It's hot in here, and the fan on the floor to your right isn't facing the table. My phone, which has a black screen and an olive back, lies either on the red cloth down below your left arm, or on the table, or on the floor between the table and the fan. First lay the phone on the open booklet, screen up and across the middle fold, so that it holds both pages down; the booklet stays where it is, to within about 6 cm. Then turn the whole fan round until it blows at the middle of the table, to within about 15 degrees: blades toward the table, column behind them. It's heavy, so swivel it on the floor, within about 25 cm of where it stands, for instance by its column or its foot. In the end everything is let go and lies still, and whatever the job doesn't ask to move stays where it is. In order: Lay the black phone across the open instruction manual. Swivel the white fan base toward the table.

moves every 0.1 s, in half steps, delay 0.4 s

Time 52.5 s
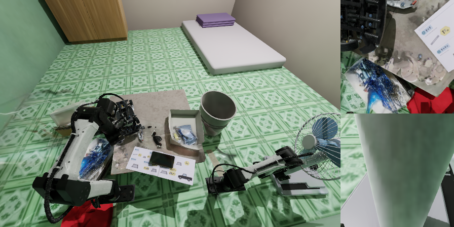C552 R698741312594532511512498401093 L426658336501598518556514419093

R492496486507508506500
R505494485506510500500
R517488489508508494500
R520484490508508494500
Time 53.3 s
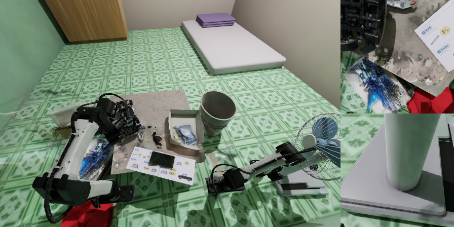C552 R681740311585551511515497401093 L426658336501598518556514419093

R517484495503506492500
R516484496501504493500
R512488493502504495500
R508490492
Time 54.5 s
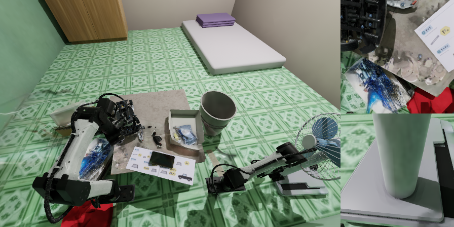C552 R683738310587549510511500401093 L426658336501598518556514419093

hold
hold
hold
hold
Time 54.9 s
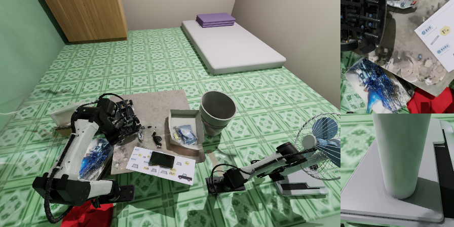C552 R683738310587548510511500401093 L426658336501598518556514419093

hold
hold
hold
hold
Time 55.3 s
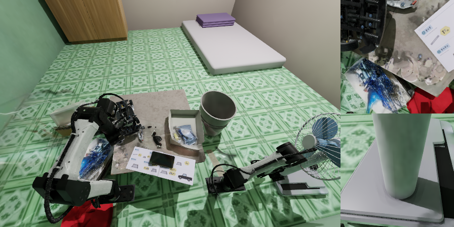C552 R683738310587548510511500401093 L426658336501598518556514419093

hold
hold
hold
hold
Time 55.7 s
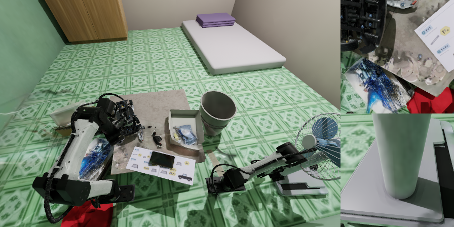C552 R683738310587548510511500401093 L426658336501598518556514419093

done
